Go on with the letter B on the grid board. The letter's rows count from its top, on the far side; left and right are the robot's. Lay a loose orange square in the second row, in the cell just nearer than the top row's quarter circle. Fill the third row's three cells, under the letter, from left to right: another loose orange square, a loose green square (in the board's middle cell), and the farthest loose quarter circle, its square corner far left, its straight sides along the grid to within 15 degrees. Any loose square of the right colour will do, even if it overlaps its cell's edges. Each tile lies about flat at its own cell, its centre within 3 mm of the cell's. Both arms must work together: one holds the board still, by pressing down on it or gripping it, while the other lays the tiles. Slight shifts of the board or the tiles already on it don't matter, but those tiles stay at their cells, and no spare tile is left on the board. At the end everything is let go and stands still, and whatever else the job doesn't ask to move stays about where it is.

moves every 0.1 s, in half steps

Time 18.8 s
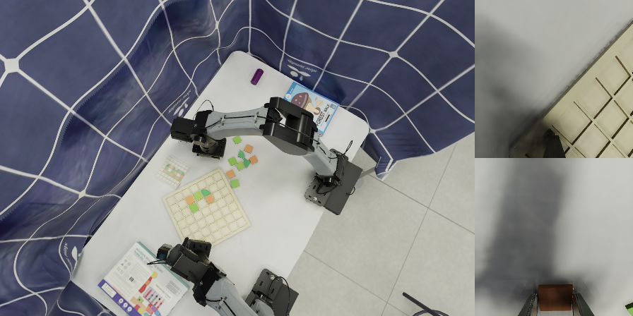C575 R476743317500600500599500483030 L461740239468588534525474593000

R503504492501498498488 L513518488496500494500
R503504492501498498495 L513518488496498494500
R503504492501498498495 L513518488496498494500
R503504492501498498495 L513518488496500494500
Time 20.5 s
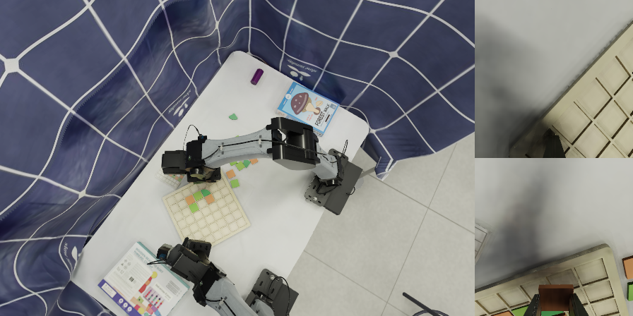C575 R472735293499600501600501510024 L461740239468588534525474593000

R467472428500472506500 L513518488496500494500
R470480425501472504500 L513518488496500494500
R468480429501474504500 L513518488496500494500
R468480424501472504500 L513518488496500494500
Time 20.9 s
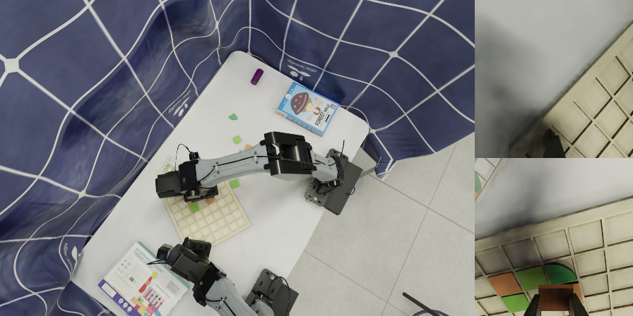C575 R471735280501600501597499524024 L461740239468588534525474593000

R467482426498472506500 L513518488496500494500
R470484431498474506500 L513518488496500494500
R474484454498480506500 L513518488496500494500
R475486463498482506500 L513518488496500494500
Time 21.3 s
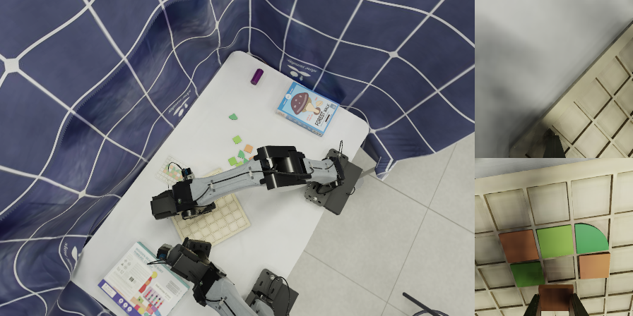C575 R469737270502600502594498535024 L461740239468588534525474593000

R476488468498480506500 L513518488496500494500
R476490466498480506500 L513518488496500494500
R478490466498480506500 L513518488496500494500
R478486473498482506500 L513518488496500494500
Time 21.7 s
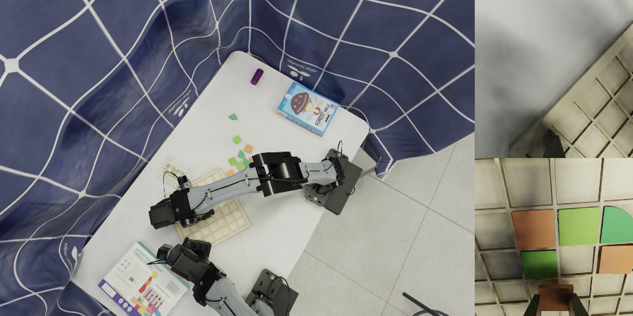C575 R468739265503600502591497542024 L461740239468588534525474593000

R479482482498488506500 L513518488496500494500
R480484491497492508500 L513518488496500494500
R481488493497494508500 L513518488496500494500
R482494496497494508500 L513518488496500494500
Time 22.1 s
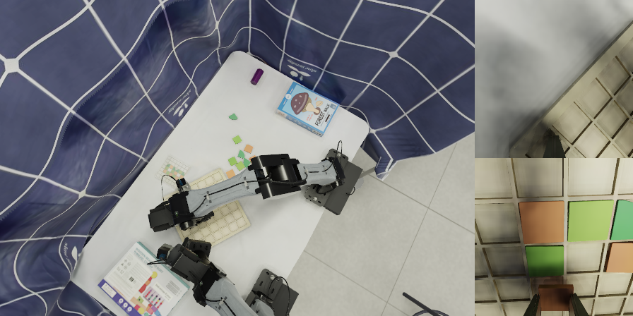C575 R468740264503600502589496545024 L461740239468588534525474593000

R486500497498496506500 L513518488496500494500
R488500498498496506500 L513518488496500494500
R492498499 L513518488496500494500
R494496498 L513518488496498494500
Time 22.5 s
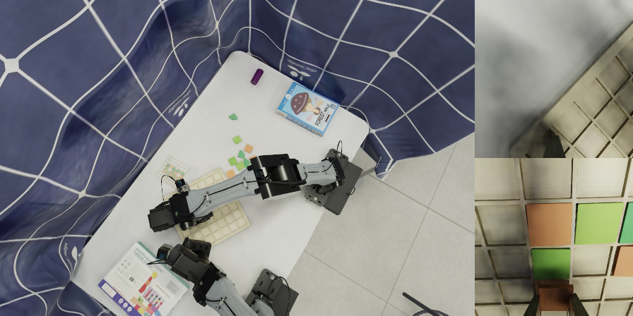C575 R467740263502600502589498545024 L461740239468588534525474593000

R494496500 L513518488496498494500
R494496500 L513518488496500494500
R494496500 L513518488496500494500
R496496501 L513518488496500494500
R496496499 L513518488496500494500
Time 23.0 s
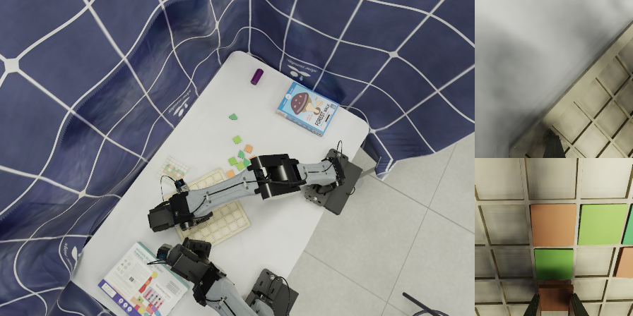C575 R466740263501600502589498546024 L461740239468588534525474593000

R498496499 L513518488496500494500
R498496499 L513518488496500494500
R498496499 L513518488496498494500
R498496499 L513518488496500494500
R498496499 L513518488496500494500
R498496499 L513518488496500494500
R498496499 L513518488496498494500
R498496499 L513518488496500494500
R498496499 L513518488496498494500
R498496499 L513518488496500494500
R498496499 L513518488496500494500
R498496499 L513518488496500494500
R498496499 L513518488496500494500
L513518488496500494500
R498496499 L513518488496500494500
R498496499 L513518488496498494500
R498496499 L513518488496500494500
L513518488496500494500
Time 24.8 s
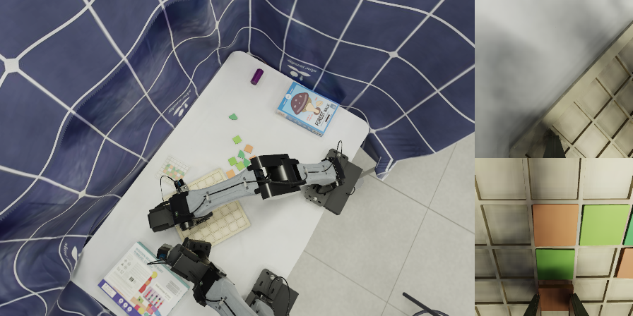C575 R466740263501600501588498547024 L461740239468588534525474593000

R498496499498500499514 L513518488496500494500
R498496499498500499514 L513518488496500494500
R496496499500500500509 L513518488496500494500
R496496501 L513518488496500494500
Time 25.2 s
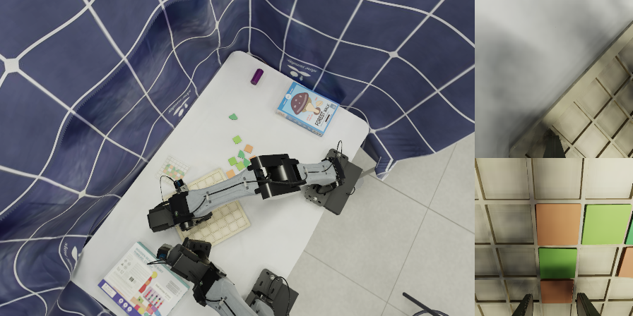C575 R466740263500600501588499547037 L461740239468588534525474593000

R497500501 L513518488496500494500
L513518488496500494500
R498488499499500502500 L513518488496498494500
R494476498498500506500 L513518488496500494500
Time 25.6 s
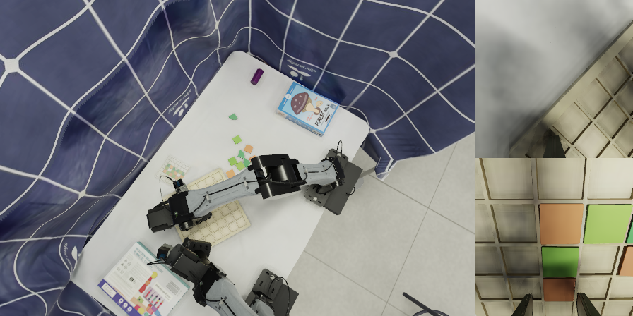C575 R465739263500600501588500547037 L461740239468588534525474593000

R490454498496500511500 L513518488496500494500
R486432497494500517500 L513518488496500494500
R498430523494498517505 L513518488496500494500
R514436550495498513505 L513518488496500494500
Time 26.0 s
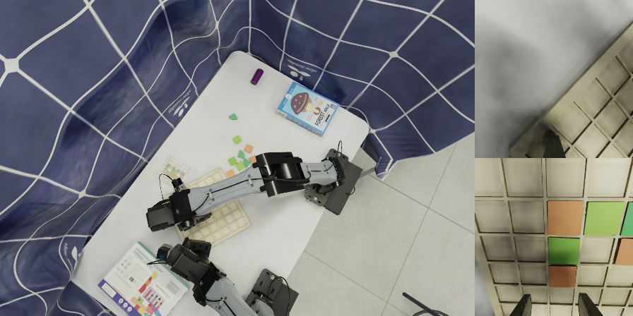C575 R465734264496600499588504547041 L461740239468588534525474593000

R522458555498498506500 L513518488496498494500
R531482567 L513518488496500494500
R541494568 L513518488496500494500
R547490570501494498500 L513518488496500494500
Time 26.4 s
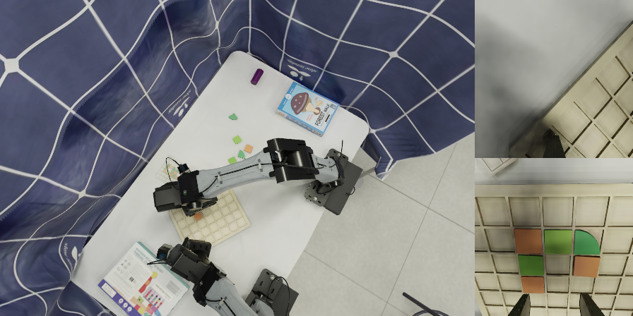C575 R470732274496600499588504547042 L461740239468588534525474593000

R542484573 L513518488496500494500
R541484575499494502500 L513518488496498494500
R544488571500494500500 L513518488496500494500
R543492573500494500500 L513518488496500494500
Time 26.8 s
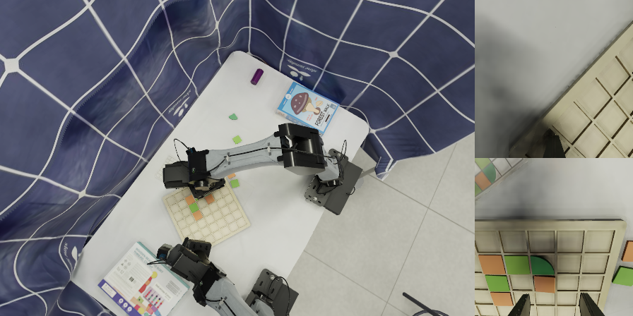C575 R476730287498600499588502547042 L461740239468588534525474593000

R545494574501492503500 L513518488496500494500
R545494570499492502500 L513518488496500494500
R547494570500492500500 L513518488496500494500
R546498572500492500500 L513518488496500494500
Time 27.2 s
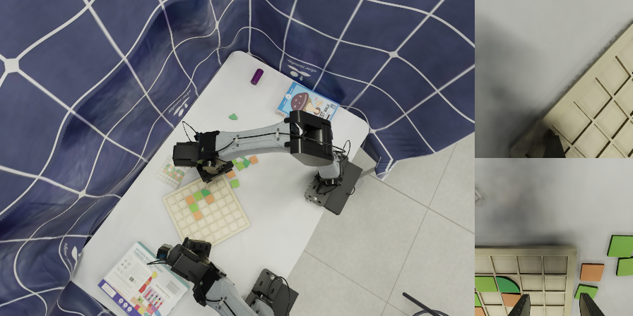C575 R482730299499600499588501547042 L461740239468588534525474593000

R546500568500492500500 L513518488496498494500
R547502570501492503500 L513518488496500494500
R547504570501492503500 L513518488496500494500
R546502568502492501500 L513518488496500494500
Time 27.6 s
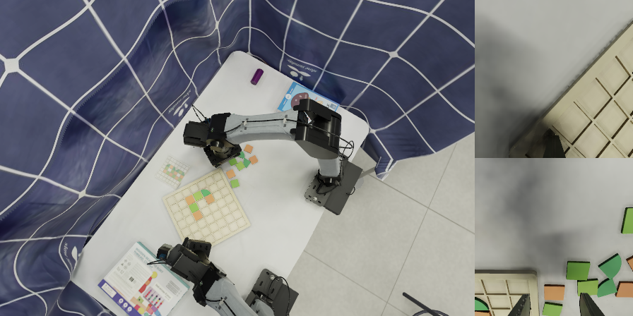C575 R487731310499600499588501548042 L461740239468588534525474593000

R547506568500492500500 L513518488496500494500
R546510568502490501500 L513518488496500494500
R545510563502492501500 L513518488496500494500
R534506540502492501500 L513518488496500494500
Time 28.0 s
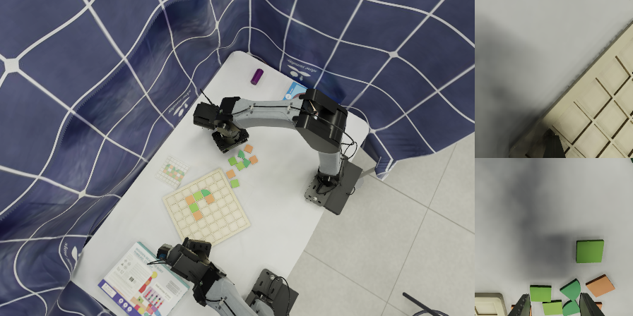C575 R494733323501600499587500548042 L461740239468588534525474593000

R529506532502492501500 L513518488496498494500
R528508529502492501500 L513518488496500494500
R529510532502494501500 L513518488496500494500
R528510527 L513518488496500494500
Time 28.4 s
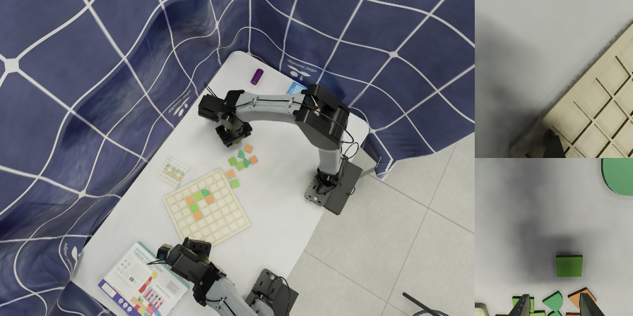C575 R496735328500600499586500550042 L461740239468588534525474593000

R525510520 L513518488496500494500
R521508512 L513518488496500494500
R517512506 L513518488496500494500
R515516501 L513518488496500494500
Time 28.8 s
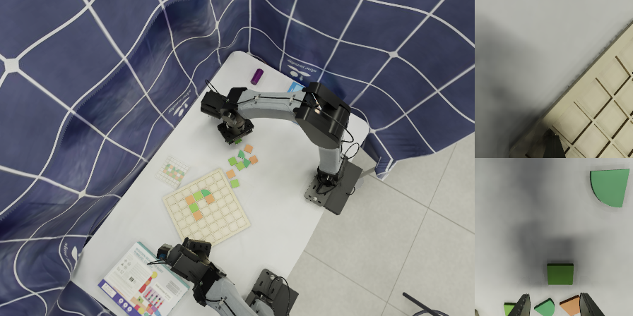C575 R497735330500600499586501551042 L461740239468588534525474593000

R515520499 L513518488496500494500
R518524498 L513518488496498494500
R520524499 L513518488496500494500
R520520499 L513518488496500494500
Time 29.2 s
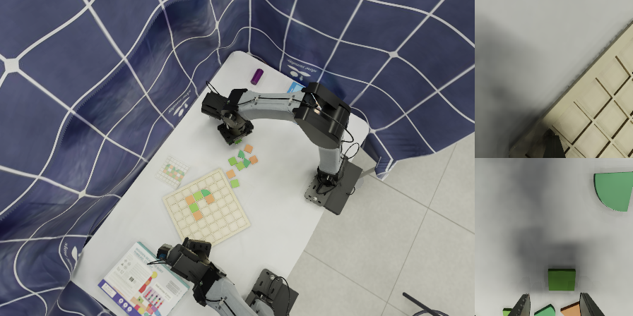C575 R497737330498600500586501552042 L461740239468588534525474593000

R520516499 L513518488496500494500
R518516498 L513518488496500494500
R518516498 L513518488496500494500
R518516498 L513518488496498494500
R515510499 L513518488496500494500
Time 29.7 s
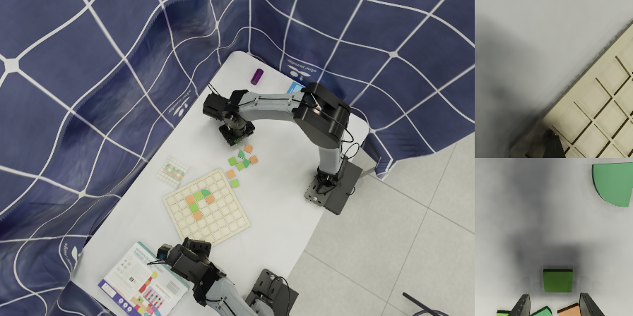C575 R498739330500600499586501552042 L461740239468588534525474593000

R508506501 L513518488496500494500
R504502501 L513518488496500494500
L513518488496498494500
L513518488496498494500
L513518488496500494500
R500506500 L513518488496500494500
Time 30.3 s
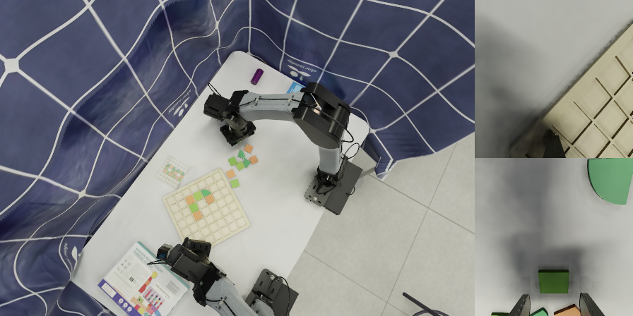C575 R499739330500600500585500552042 L461740239468588534525474593000

R499510497 L513518488496500494500
R499514496 L513518488496500494500
R500512494 L513518488496500494500
R500516494 L513518488496500494500
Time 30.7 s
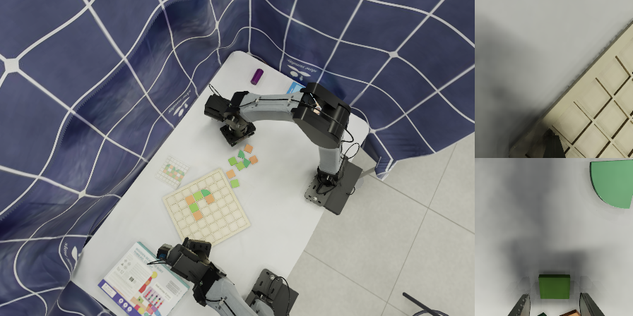C575 R499740330499600500585501552042 L461740239468588534525474593000

R500520494 L513518488496500494500
R502520494 L513518488496500494500
R505518493 L513518488496500494500
R504514495 L513518488496500494500
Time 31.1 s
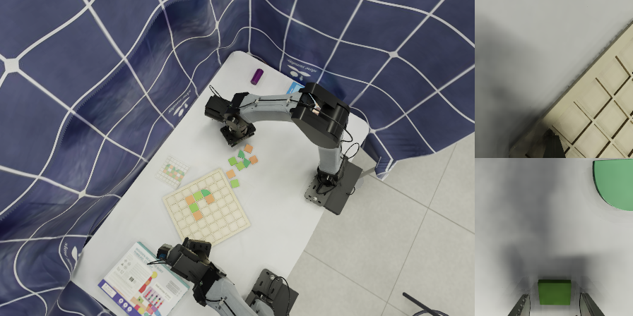C575 R499742330499600500585501552042 L461740239468588534525474593000

R502510494 L513518488496498494500
R500510494 L513518488496500494500
R500510494 L513518488496500494500
R502510494 L513518488496500494500
R501508496 L513518488496500494500
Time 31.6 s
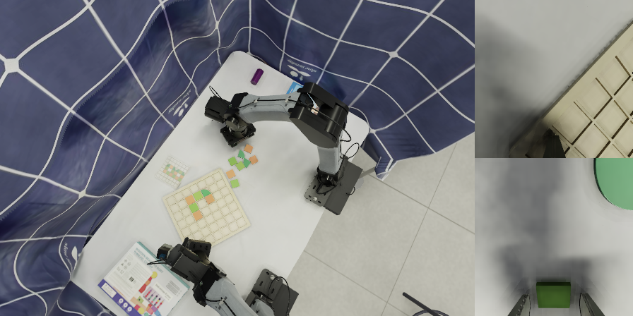C575 R499743330500600500585500552042 L461740239468588534525474593000

R499504497 L513518488496500494500
L513518488496500494500
L513518488496498494500
R499502497501500498476 L513518488496500494500
R499502497501500498476 L513518488496500494500
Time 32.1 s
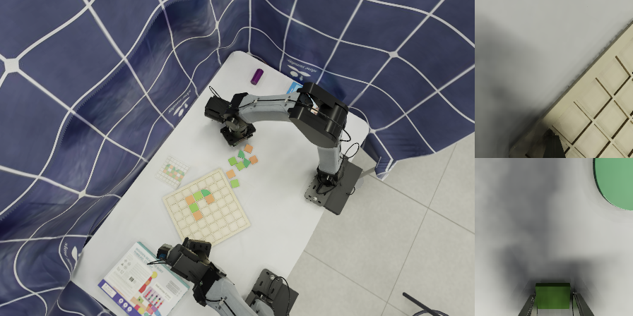C575 R499743330500600500586500552030 L461740239468588534525474593000

R499502497501500498488 L513518488496500494500
R499502497501500498495 L513518488496500494500
R499502497501500498495 L513518488496500494500
R499502497499500497495 L513518488496500494500
R496488501501498503505 L513518488496500494500
R490476503504498508500 L513518488496498494500
R483452506508498514500 L513518488496500494500
R477430511513500522500 L513518488496500494500
R468426482512500519500 L513518488496500494500
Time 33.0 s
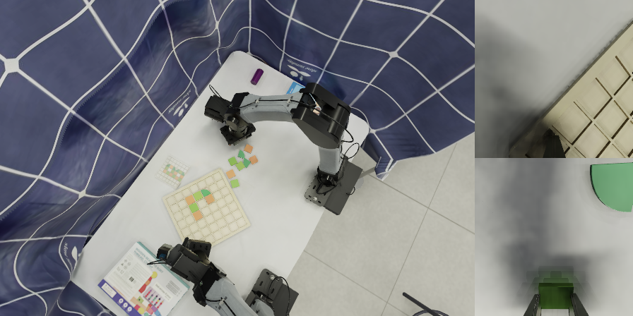C575 R498740330497600503586501552024 L461740239468588534525474593000

R462434452508500514500 L513518488496498494500
R470456449504502508500 L513518488496500494500
R466460447502506507500 L513518488496500494500
R459458444503508510500 L513518488496500494500
